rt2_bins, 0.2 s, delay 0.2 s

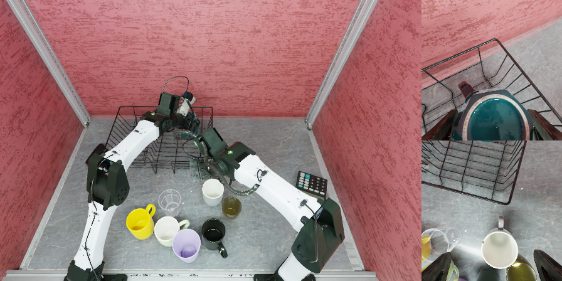R 319 -60 199, 45 20 -87, 27 -96 -9, 98. L 586 21 166, 64 -43 -63, -52 -85 5, 78. Camera -107 -58 879, 63 -1 -78, 0 -100 1

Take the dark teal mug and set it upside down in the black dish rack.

0 127 128 125 124 133 126 0 129 128 124 129 127 127 161
